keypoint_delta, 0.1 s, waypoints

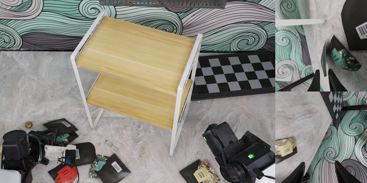R 309 752 359, 53 64 55, 45 -77 46, 59. L -265 866 469, 27 47 84, -15 88 -45, 17. Camera 924, 0 81 59, 100 0 0

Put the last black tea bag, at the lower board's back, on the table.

R500500499497503498501496503 L502495507484562453501504509
